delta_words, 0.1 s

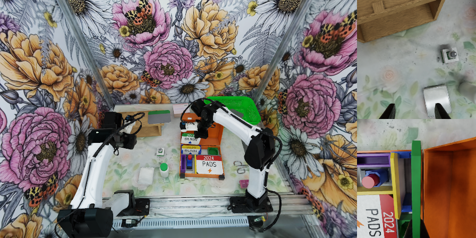R 103 713 475, -23 97 3, 6 -2 100, 5. L -236 645 400, 10 88 47, 97 1 -22, 45. Camera 881, 0 76 65, 100 0 0

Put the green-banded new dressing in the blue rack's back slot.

R right 7 up 8 near 10 tipaway 1 ccw 1 tipright 1 close 4 L right 3 away 1 tipnear 1 cw 1 tipright 1 open 1
